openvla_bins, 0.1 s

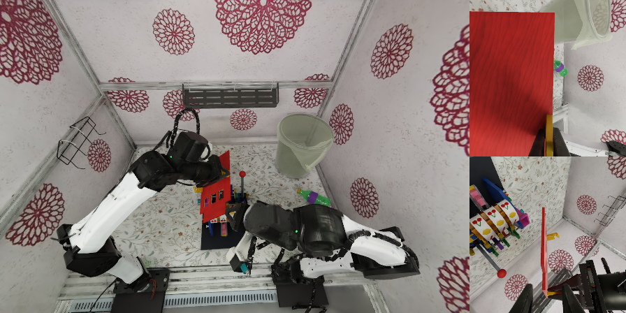R -5 164 518, -64 2 77, -69 -45 -57, 28. L -32 57 611, 64 15 75, 72 -46 -52, 6. Camera 884, 0 -65 -76

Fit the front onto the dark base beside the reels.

125 128 132 128 127 128 73 128 129 127 127 129 129 0
